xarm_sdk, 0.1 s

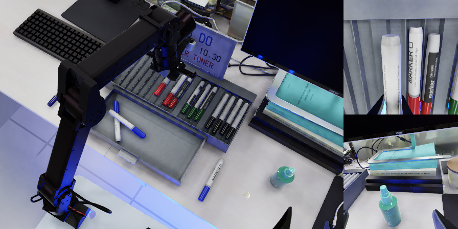R 241 -256 164, 98 19 -8, 18 -97 -17, 88. L 451 218 111, 9 -1 -100, -6 -100 0, 14. Camera 25 -26 867, 38 21 -90, 48 -88 0
right.set_servo_cartesian([240.7, -255.6, 164.4, -113.7, -79.2, -55.5])
right.set_gripper_position(850)
left.set_servo_cartesian([451.0, 218.3, 111.4, 179.9, -4.9, -3.3])
left.set_gripper_position(138)

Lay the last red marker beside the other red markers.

right.set_servo_cartesian([240.7, -255.6, 164.5, -113.3, -79.2, -55.9])
left.set_servo_cartesian([452.7, 216.6, 96.8, 180.0, -4.6, -3.0])
left.set_gripper_position(0)
